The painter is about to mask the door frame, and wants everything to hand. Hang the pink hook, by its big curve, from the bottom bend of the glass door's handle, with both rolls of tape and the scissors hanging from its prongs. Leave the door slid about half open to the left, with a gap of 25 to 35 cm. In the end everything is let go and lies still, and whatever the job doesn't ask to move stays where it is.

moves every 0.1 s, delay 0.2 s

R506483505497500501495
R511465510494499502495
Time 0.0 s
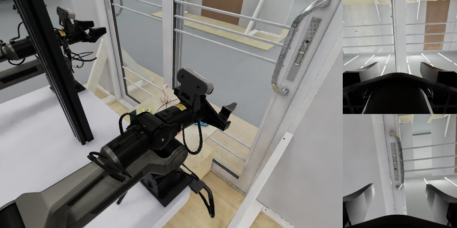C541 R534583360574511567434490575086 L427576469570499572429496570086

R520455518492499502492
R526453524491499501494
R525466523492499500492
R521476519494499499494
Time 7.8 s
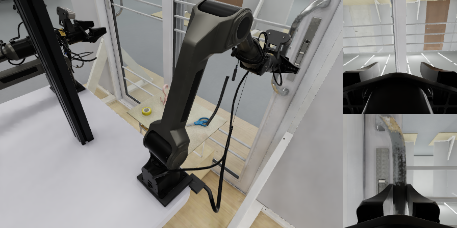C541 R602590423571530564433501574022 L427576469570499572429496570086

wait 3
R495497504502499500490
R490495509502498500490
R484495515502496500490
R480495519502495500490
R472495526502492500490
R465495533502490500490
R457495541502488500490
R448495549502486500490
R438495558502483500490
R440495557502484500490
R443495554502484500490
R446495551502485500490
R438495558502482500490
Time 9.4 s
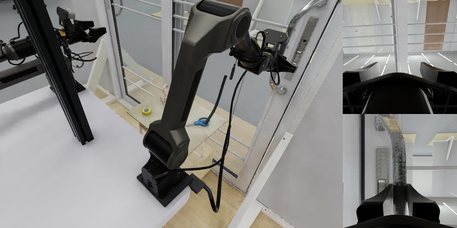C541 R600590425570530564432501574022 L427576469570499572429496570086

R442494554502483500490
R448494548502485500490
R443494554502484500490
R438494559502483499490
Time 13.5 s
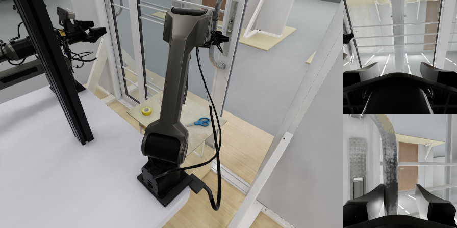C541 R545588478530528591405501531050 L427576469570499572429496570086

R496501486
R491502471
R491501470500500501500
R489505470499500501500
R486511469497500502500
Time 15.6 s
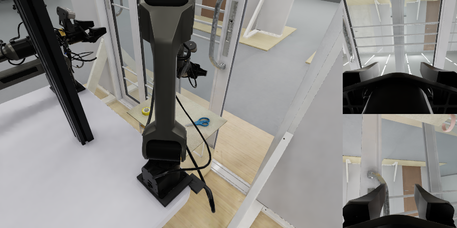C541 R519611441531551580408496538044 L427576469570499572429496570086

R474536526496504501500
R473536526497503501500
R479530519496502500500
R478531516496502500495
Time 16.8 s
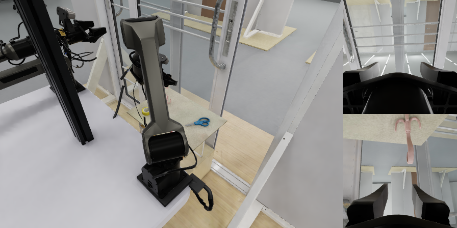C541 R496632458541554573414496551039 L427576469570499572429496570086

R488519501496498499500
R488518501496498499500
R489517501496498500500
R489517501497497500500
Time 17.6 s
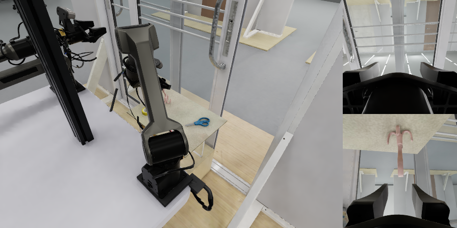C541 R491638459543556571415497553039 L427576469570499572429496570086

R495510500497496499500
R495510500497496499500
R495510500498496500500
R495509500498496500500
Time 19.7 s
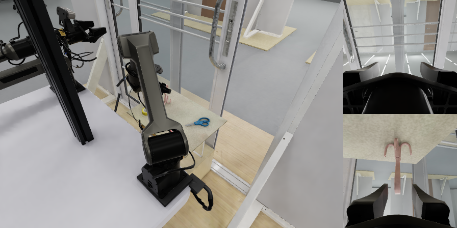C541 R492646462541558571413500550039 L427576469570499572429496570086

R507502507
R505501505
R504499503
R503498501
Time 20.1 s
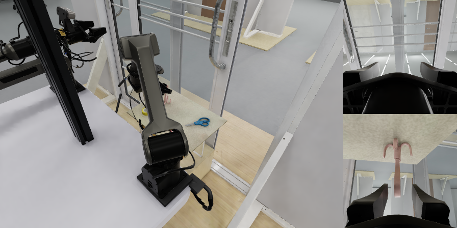C541 R493648463541558571414499551039 L427576469570499572429496570086

R503498501
R503498501
R503497501
R503498501
R502498501
R501498501
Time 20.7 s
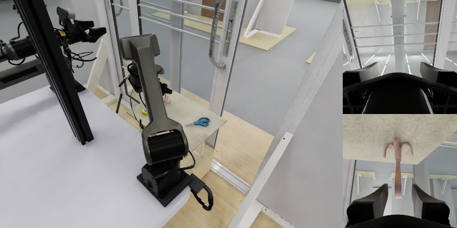C541 R493648463541558571414499551039 L427576469570499572429496570086

hold
hold
hold
R499499500501500500461 L500498500
R500499500501500500461 L500496500501500499500
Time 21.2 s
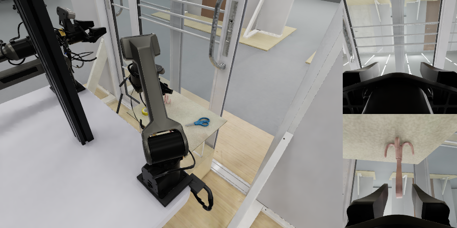C541 R494648464541557571414499551039 L427576469570499572429496570086

R500487499500500500477 L500496500
R501475498500501500491 L500496500
R503464496500500500491 L500496500
R506459494501499501491 L500496500
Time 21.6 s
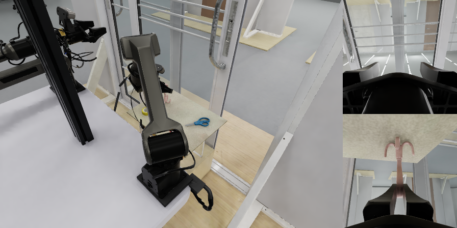C541 R493646464541557571414499550010 L427576469570499572429496570086

R507464492 L500496500
R509465490500498502491 L508496501500503503500
R509465488500497502491 L516497503499505507500
R509464486500496503491 L523496504499507510500
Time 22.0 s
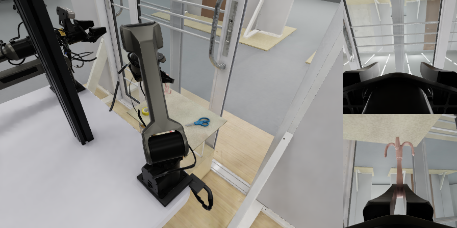C541 R495631464540555573413497550010 L427576469570499571429496570086

R506477490500497502491 L517491502501506507500
R505478488500497502491 L520490501502507506500
R505476485499496501491 L525494501501508507500
R506470481500495501491 L531495501501510509500
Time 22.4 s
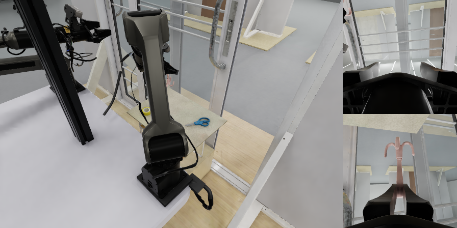C541 R498618461537554575412493548010 L433578470574509566434491575086

R509467479500494501491 L534496499501511509494
R510469477500494502491 L536498498502512508494
R510472476499494501491 L537500497501512508500
R511476474499493500491 L537502495501513507500
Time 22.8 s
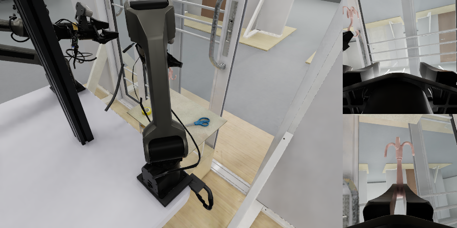C541 R501607456533553578411490544010 L442581470579519559443485581082

R512480472498492500491 L538504493500513506500
R514483470497491500491 L538506491500513505500
R514488468495489499491 L538507489499513505500
R514493466494488499491 L537509487499513504500
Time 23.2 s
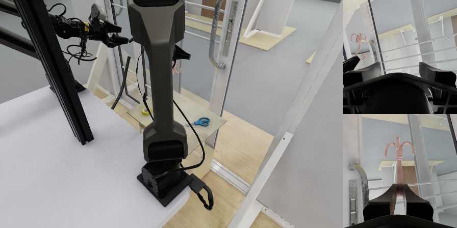C541 R507593446528551582408489538010 L454587468583532545460479589081

R514497465493487499491 L537509486499513504500
R507505476494490500491 L526502491500509501500
R505509475493489500491 L525502490499508500495
R505512471492488500491 L528506487499509501495
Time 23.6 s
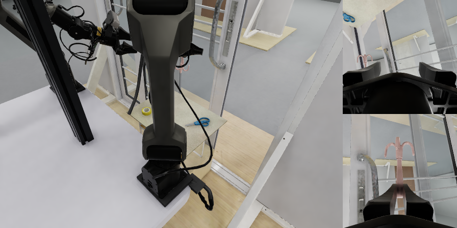C541 R514586437522551583405492530010 L464594464585540533474478594080

R508513465491485500491 L533510483498511502500
R503514476493488502491 L525502488499508500500
R499515476494488502491 L524503487500508499500
R497515473494487503491 L526506485499509500500
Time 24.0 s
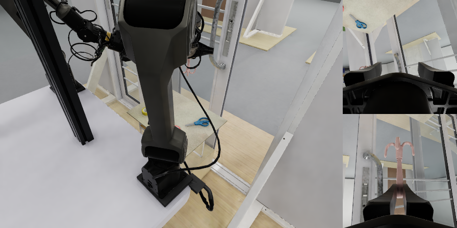C541 R519584426514553583402499518010 L472602459585547521487480597076

R498514467494485504491 L530511481498511501500
R494514478494488506491 L523502487499508499500
R488514478495487506491 L522502485499508498500
R485513474496486507491 L524505483499508499500
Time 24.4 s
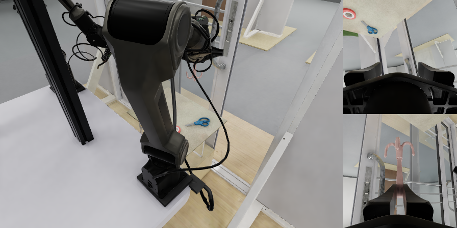C541 R523583416508555583400505507010 L479609454584553510499482598076

R486512467497485506491 L528510479498510499500
R484511478497487508491 L522501486499507498500
R483511491498491510491 L521501485499507498500
R485510501499495512491 L523503483498507498500
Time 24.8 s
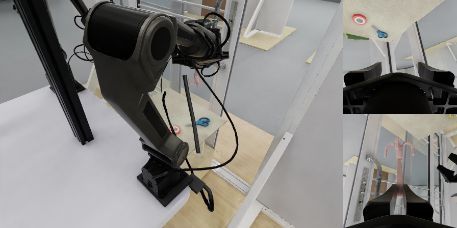C541 R523583406501557582401511495010 L485618448583556500510486598076

R486510504499497512491 L527509478498509498500
R486510505499498512491 L521500485499506497500
R486510505499498513491 L522499484499506496500
R488509505499498512491 L524501482499507496500
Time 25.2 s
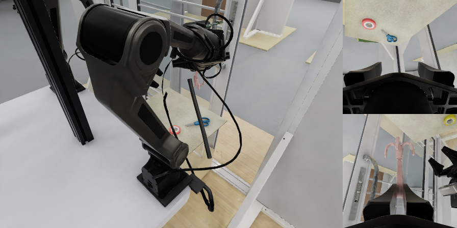C541 R523583405500557582401511492010 L489625442580559492518489598076

R491506505500499509491 L527507478498509497500
R495502503500500505491 L522498485499506496500
R497500502 L523497484499506495495
L525499481499507495495
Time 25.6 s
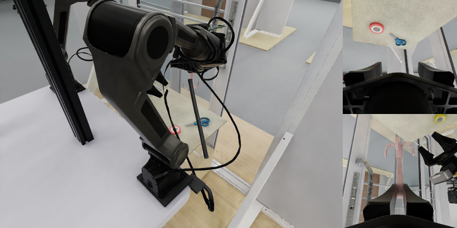C541 R520586406494558581400502491010 L494633436578561483527492596076

L529504477498508495500
L528506475498509495500
L527506474498508495500
L525503476498508494500
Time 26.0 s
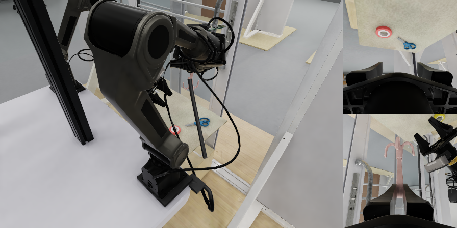C541 R520586406493558581400501491010 L499644428574561473537496593072

L522494483499506494500
L520490486499505494500
L519487487499504494500
L519487488499503494500
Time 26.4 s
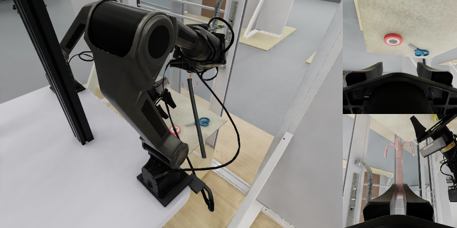C541 R520586406493558581400501491010 L502653421571561465544500590072

L518485489500503494500
L518482491500502493500
L519479493500502493500
L519477494500502493500
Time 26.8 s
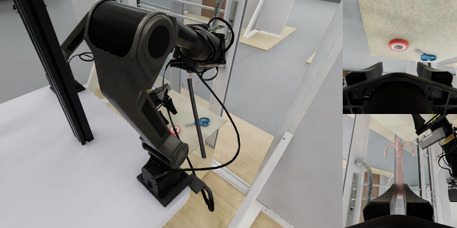C541 R520586406493558581400501491010 L502658418569561462547502588072

L519477495501502493500
L519477495501502493500
L519477495500502493500
L518474496500501493500
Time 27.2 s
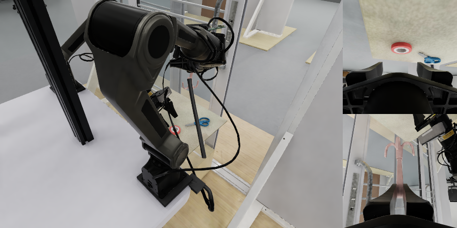C541 R520586406493558581400501491010 L503661416568561460549503587072

L518472498501500493500
L518470499501500493500
L518470500501500493500
L518470501501500493500
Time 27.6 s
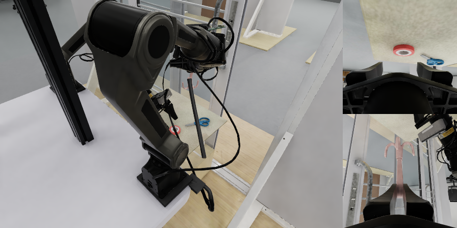C541 R520586406493558581400501491010 L503662415568561459550503586072

L518470501501500493500
L517472501501500493500
L513478501501500495500
L507486501
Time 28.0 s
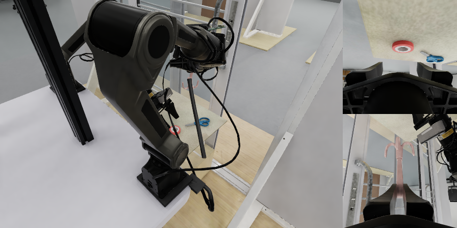C541 R520586406493558581400501491010 L505659415569559459550502587072

L503494500
L501498500
hold
hold
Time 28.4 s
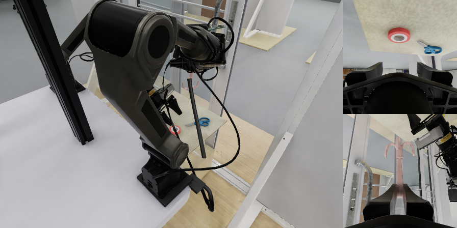C541 R520586406493558581400501491010 L507655415571557459550499586072

hold
L501512500
L501523499
L500524499
L499524499
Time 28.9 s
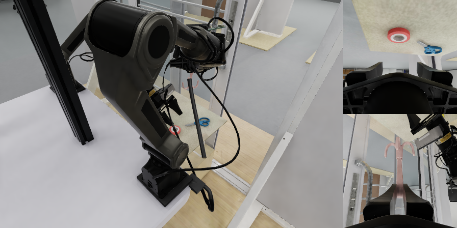C541 R520586406493558581400501491010 L508656415571557459550499586072

L500521500
L501517500
L500516500
L500513500
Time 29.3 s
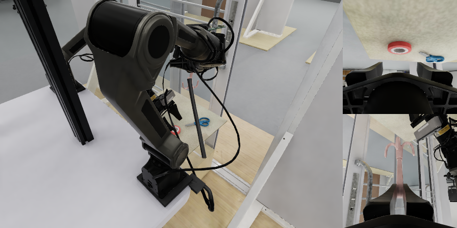C541 R520586406493558581400501491010 L508663414570558459551500586072

L500512500
L499509500
L499509500
L499509500
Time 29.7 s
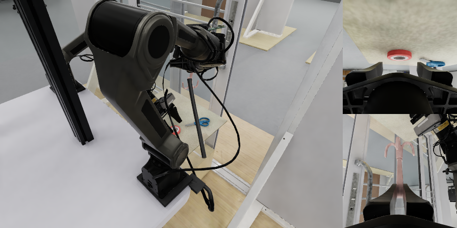C541 R520586406493558581400501491010 L508667414570558459551500586072

L500511500
L500510500
L500507500
L499504500
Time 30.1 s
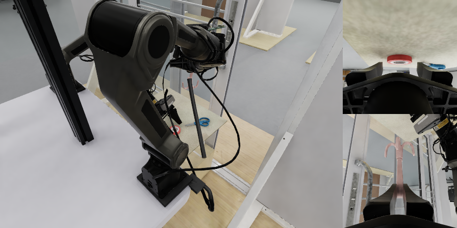C541 R520586406493558581400501491010 L508669414570558459551500586072

L499503500
L499503500
L499502500
hold
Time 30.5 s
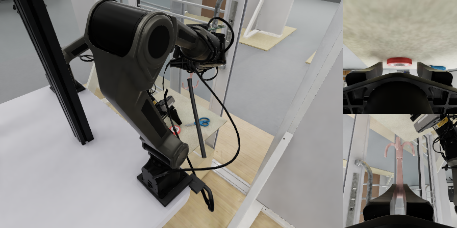C541 R520586406493558581400501491010 L508670414571558459550499586072

hold
hold
L499501500500500500492
L500501500500500500492
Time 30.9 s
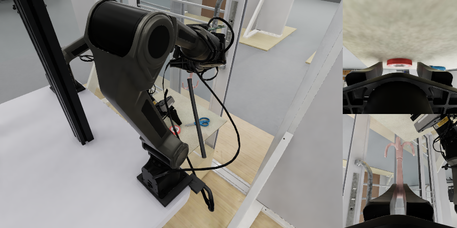C541 R520586406493558581400501491010 L508670414571557459550499586072

L500501500500500500485
L500500500500500500485
L500500500500500500485
L500500500500500500485
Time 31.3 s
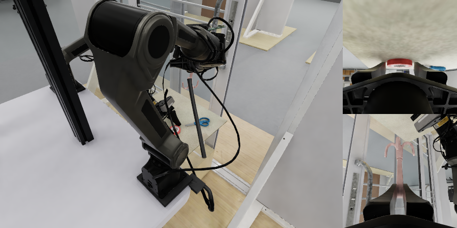C541 R520586406493558581400501491010 L508670414571557459550499586056

L500500500500500500485
L500500500500500500485
L500500500500500500492
L500500500500500500492
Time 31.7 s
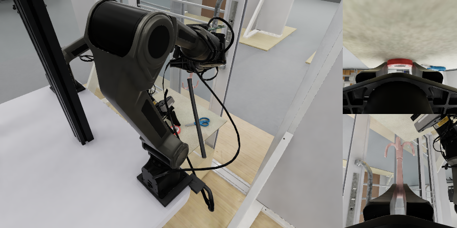C541 R520586406493558581400501491010 L508670414571557459550499586049

L500488500500500500492
L500476500
L502458502499500499490
L504446503497500498490
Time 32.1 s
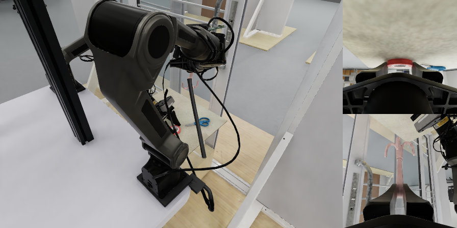C541 R520586406493558581400501491010 L508668415572557459550499586049

L503438505495500496490
L502434508494499496490
L498433512494498496490
L496433513494498496490
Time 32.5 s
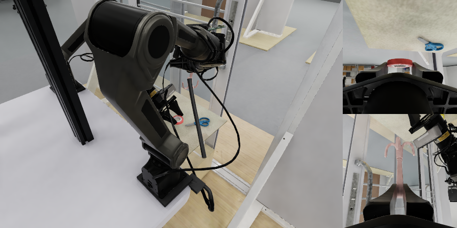C541 R520586406493558581400501491010 L511649415574551457551499586049

L491434512495498496490
L487435512495498496490
L483436511495499496490
L480437511495499496490
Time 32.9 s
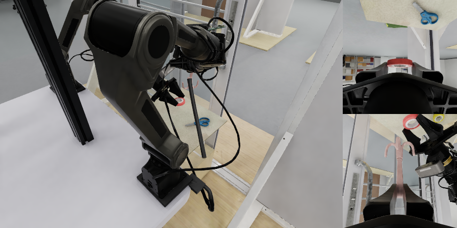C541 R520586406493558581400501491010 L510626418578543455550500587049

L479439509495499498490
L479440508495500499490
L492455505496502504490
L505470502496503508490
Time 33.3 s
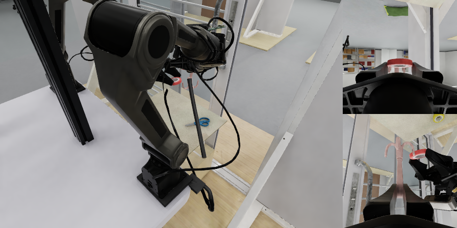C541 R520586406493558581400501491010 L505602419580535452551500586049

L515489503497502510490
L518499506498500509490
L517506508499498508490
L516510509499496508490
